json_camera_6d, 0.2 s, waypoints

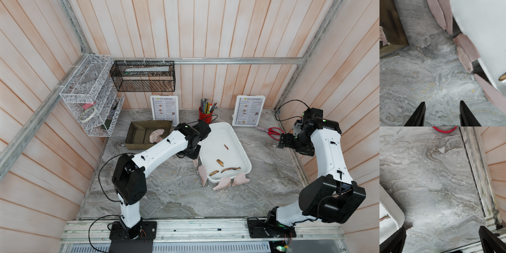R 468 105 784, 9 42 90, 94 27 -22, 94. L -13 130 824, -9 38 92, 94 34 -5, 43. Camera 879, -1 -63 -78
{"right": {"position": [0.468, 0.105, 0.784], "rotation": [0.333, -0.867, 0.370, 0.938, 0.266, -0.220], "gripper": 0.094}, "left": {"position": [-0.013, 0.130, 0.824], "rotation": [0.336, -0.860, 0.383, 0.938, 0.344, -0.051], "gripper": 0.043}}

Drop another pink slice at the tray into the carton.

{"right": {"position": [0.468, 0.104, 0.784], "rotation": [0.333, -0.866, 0.374, 0.938, 0.265, -0.222], "gripper": 0.094}, "left": {"position": [0.037, 0.168, 0.807], "rotation": [0.002, -0.937, 0.350, 0.977, 0.077, 0.200], "gripper": 0.032}}
